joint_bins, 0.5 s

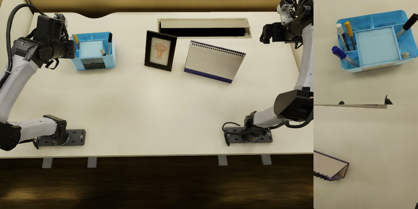R joints -12 78 99 -85 -5 -12, 277 -444 299, 46 -1 -89, 2 -100 2, 92. L joints -21 62 68 -55 -11 -12, 283 330 246, 66 -4 -75, -7 -100 -1, 36. Camera -303 12 972, 42 -2 -91, -2 -100 1

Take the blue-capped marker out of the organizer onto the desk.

128 128 128 128 128 128 255 108 132 111 160 108 117 98
